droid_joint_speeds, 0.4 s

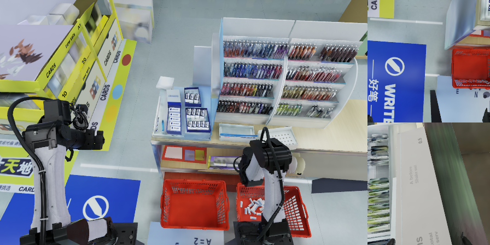R joints 7 134 32 86 59 107, 384 -409 16, 60 -79 -14, -5 15 -99, 51. L joints 11 78 97 -84 6 12, 277 350 298, 44 -1 -90, -2 -100 0, 92. Camera -94 16 955, 56 -1 -83, -1 -100 0

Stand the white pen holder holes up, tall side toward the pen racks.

[-0.06, -0.34, -0.45, -0.03, -0.40, 0.04, 0.10, 0.00, 0.00, 0.00, 0.00, 0.00, 0.00, 0.00]
